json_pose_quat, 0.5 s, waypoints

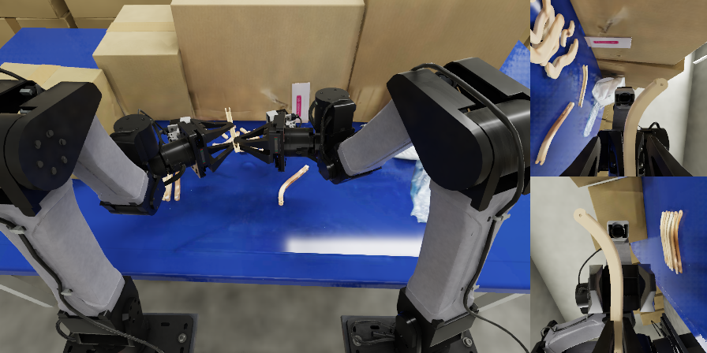R 329 59 140, 8 99 -8, -22 -6 -97, 8. L 358 88 128, 57 -82 -9, 21 4 98, 45. Camera -75 3 562, 60 1 -80, 1 -100 -1
{"right": {"position": [0.329, 0.059, 0.140], "rotation": [0.676, -0.727, 0.109, 0.046], "gripper": 0.008}, "left": {"position": [0.358, 0.088, 0.128], "rotation": [0.661, 0.679, 0.287, 0.139], "gripper": 0.045}}

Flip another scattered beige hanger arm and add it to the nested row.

{"right": {"rotation": [0.676, -0.727, 0.113, 0.044], "gripper": 0.000}, "left": {"position": [0.357, 0.088, 0.132], "rotation": [0.666, 0.677, 0.279, 0.144], "gripper": 0.042}}
